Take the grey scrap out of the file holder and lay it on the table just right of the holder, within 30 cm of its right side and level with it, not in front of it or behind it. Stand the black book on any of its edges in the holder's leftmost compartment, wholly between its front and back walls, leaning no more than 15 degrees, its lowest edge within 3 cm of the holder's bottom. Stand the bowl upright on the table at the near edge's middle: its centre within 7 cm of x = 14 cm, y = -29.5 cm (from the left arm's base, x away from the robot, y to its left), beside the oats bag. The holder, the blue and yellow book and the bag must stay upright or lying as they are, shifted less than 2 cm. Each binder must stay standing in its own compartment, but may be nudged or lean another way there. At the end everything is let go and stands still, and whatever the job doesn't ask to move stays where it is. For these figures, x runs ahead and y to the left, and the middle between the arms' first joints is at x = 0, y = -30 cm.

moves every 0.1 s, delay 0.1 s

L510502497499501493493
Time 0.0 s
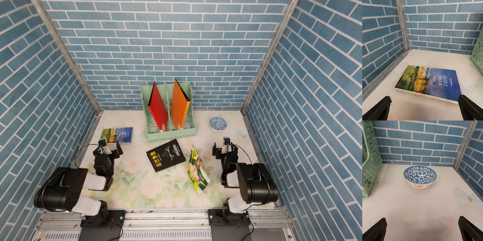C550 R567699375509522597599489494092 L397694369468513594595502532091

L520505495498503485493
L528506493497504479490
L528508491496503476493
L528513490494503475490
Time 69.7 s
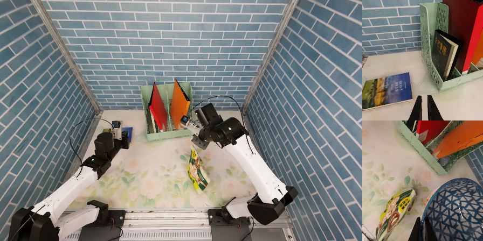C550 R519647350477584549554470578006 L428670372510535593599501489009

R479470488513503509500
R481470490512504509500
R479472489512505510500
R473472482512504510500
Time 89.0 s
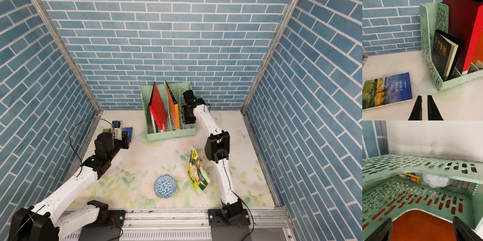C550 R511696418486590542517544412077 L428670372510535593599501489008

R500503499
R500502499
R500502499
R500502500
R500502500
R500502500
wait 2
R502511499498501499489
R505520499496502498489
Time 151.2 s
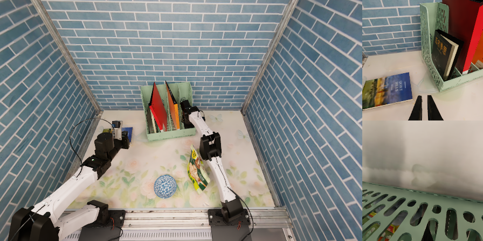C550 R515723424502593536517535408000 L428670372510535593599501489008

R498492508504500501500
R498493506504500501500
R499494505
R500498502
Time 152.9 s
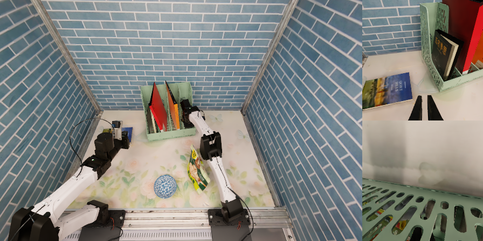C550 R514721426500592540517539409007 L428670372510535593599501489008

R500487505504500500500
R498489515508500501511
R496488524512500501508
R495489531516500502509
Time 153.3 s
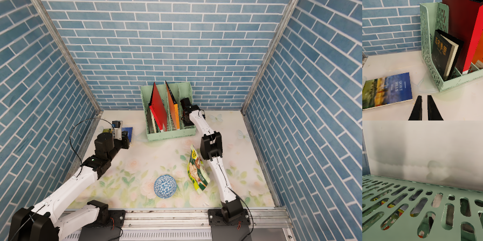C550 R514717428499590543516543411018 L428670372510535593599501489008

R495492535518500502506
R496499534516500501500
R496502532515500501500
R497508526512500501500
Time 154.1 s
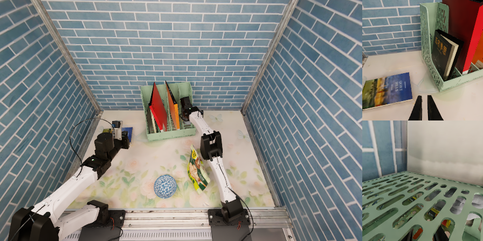C550 R510713441495577563513563424025 L428670372510535593599501489008

R502532503498500497500
R503534498495500497500
R504535493492500496500
R505534490491500496500
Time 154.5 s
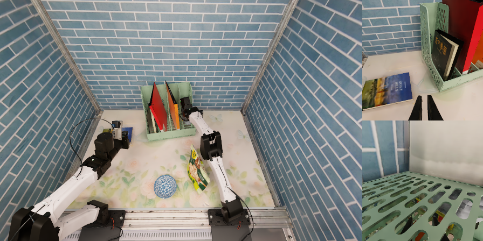C550 R510713442495576564513564425025 L428670372510535593599501489008

R505533488490500496500
R506530488490500496500
R505528487490500497500
R505526487491500497500
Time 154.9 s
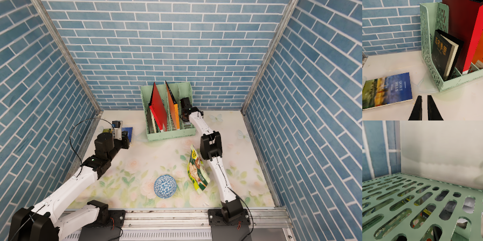C550 R511715439496580560514560421025 L428670372510535593599501489008

R504527487491500497500
R504525490492500498500
R504521493494500498500
R503519495495500499500
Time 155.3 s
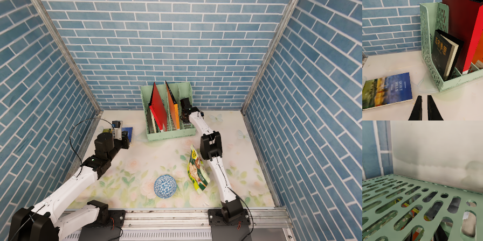C550 R512717437498583556515556418025 L428670372510535593599501489008

R502518496496500499500
R501518496496500499500
R501518496496500499500
R501517497496500499500
R501516498497500499500
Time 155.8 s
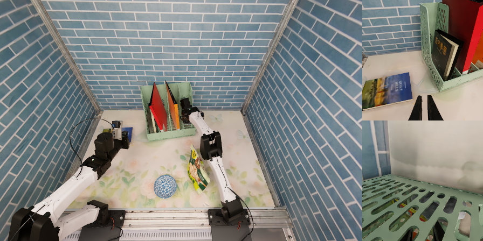C550 R512718436498583555515555418025 L428670372510535593599501489008

R500514498
R500509499
R500509499
R501508499
R500508499
R500507498
R500507498
R501507498
R501507498
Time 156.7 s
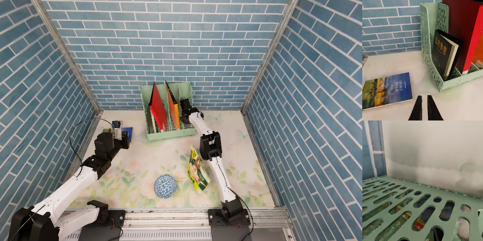C550 R512720436498584555515554418025 L428670372510535593599501489008

R501507497
R501506496
R501506496
R502506491495500499500
R503506486493500499500
R502505487493500499500
R503505483492500499500
R503504480490500499500
R504505478489500498500
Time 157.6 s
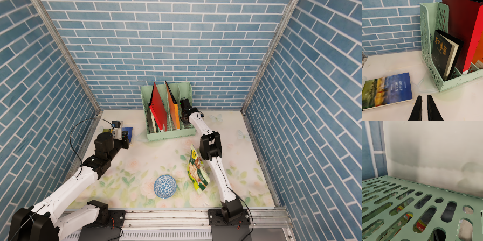C550 R512720437498583555515555418025 L428670372510535593599501489008

R505505478489499498500
R505505477489499498500
R506505475488500498500
R505505473487499497500
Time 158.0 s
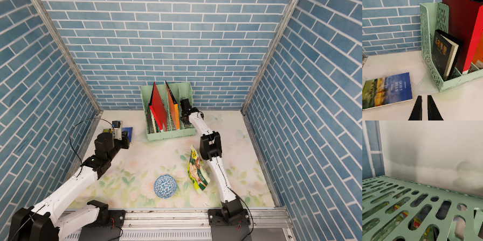C550 R512720435498585553515553416025 L428670372510535593599501489008

R506504474488500497500
R506504475488500498500
R505503478490500498500
R505503478490499498500
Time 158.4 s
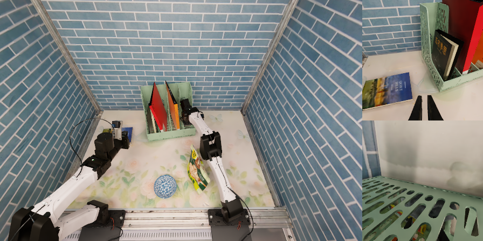C550 R513720434498586551515551415025 L428670372510535593599501489008

R505503478490499498500
R505503479490499498500
R504503480490499498500
R504503480491499498500
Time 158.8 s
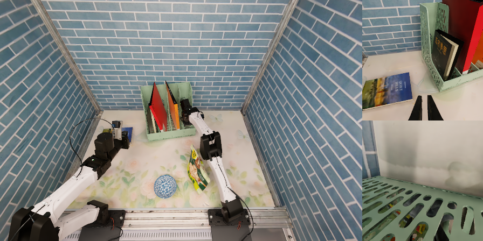C550 R513720434498586551515550415025 L428670372510535593599501489008

R504503481491499498500
R504503483492500498500
R504503484492500498500
R504502484493500498500
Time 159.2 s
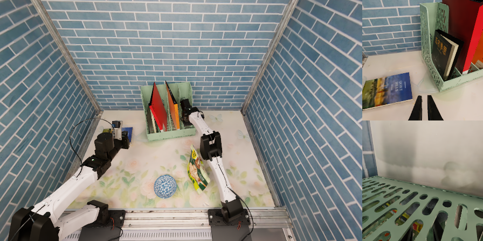C550 R513720432499587549515549414025 L428670372510535593599501489008

R503502486493500498500
R503502488494500499500
R503502488495500499500
R502502492497500499500
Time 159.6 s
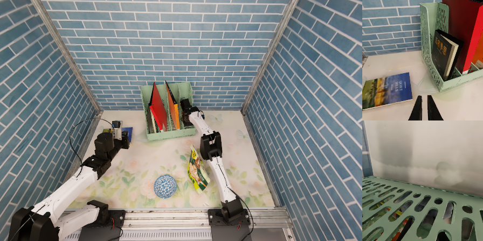C550 R513720430499589546516546413025 L428670372510535593599501489008

R502502493497500499500
R502502494497500499500
R502501494497500499500
R501496499500500500500
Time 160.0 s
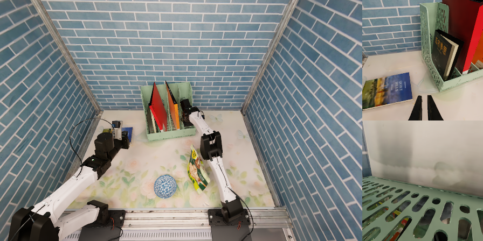C550 R514721430499589546516545412025 L428670372510535593599501489008

R500490503504500500500
R500483505506500501513
R499475507508500501513
R499472509510500501523
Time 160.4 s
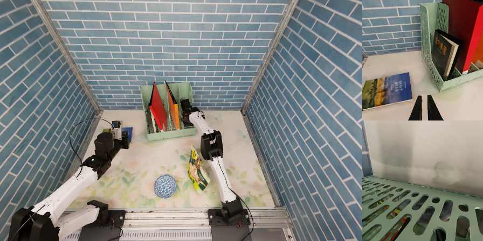C550 R514720430499588547516546413034 L428670372510535593599501489008

R499469511513500502517
R498468511516500502525
R497464516520500503517
R494457523524500504523
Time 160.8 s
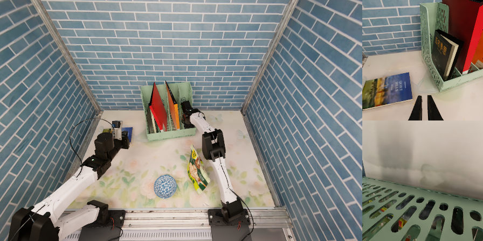C550 R515721426499589546516546412065 L428670372510535593599501489008

R493455524525500504515
R494459521523500503514
R495462518522500503508
R496466515519500503500
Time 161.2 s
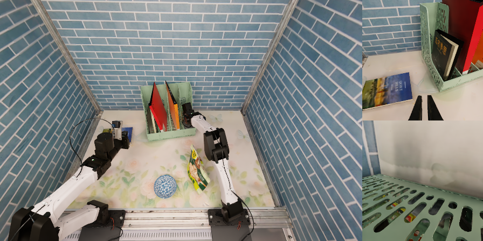C550 R515719428496581558514558420090 L428670372510535593599501489008

R496468512517500502500
R496469512514500501500
R496470511512500500500
R497470511510500500500
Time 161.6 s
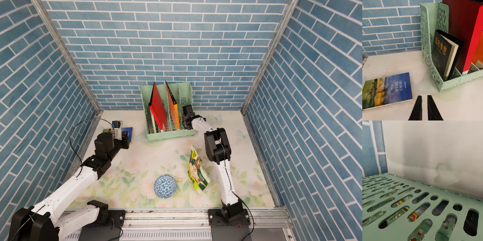C550 R514718428495578563514563423090 L428670372510535593599501489008

R497471510509500500500
R497471510509500500500
R497471510509500500500
R497472510509500500500
R497473509508500501500
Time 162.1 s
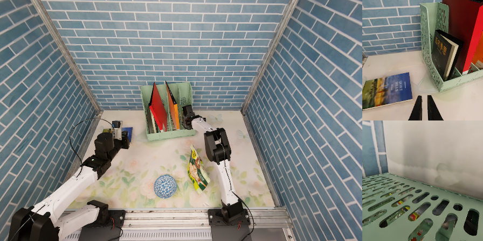C550 R514718428496577563514563424091 L428670372510535593599501489008

R497474509508500502500
R498477509507501502500
R498482508506501502500
R499492506503500501500
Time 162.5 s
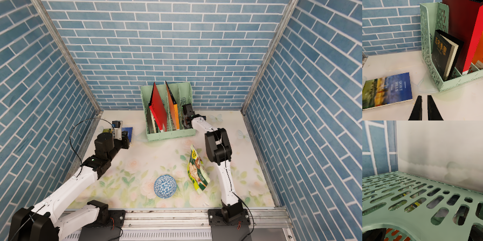C550 R514712430496574567514567427091 L428670372510535593599501489008

R499502503
R499504502
R499504502
R499504502
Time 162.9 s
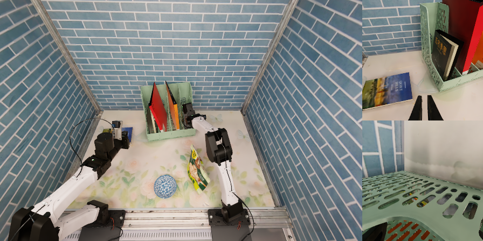C550 R514710430496573569514568428091 L428670372510535593599501489008

R499505501
R500506500
R500507500
R500508499
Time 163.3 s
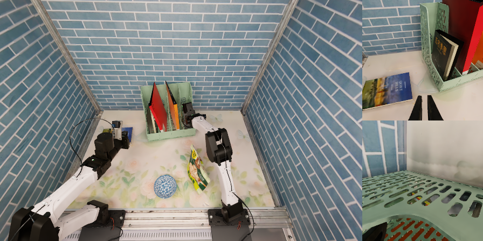C550 R514709431496572569513569429091 L428670372510535593599501489008

R500508499
R500508499
R500507499
R500505499
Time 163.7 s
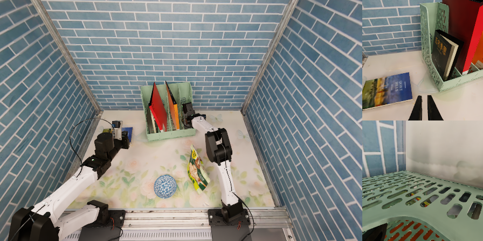C550 R514711431496573569514569428091 L428670372510535593599501489008

hold
hold
hold
R501501497497501499500
R502502495495502498500
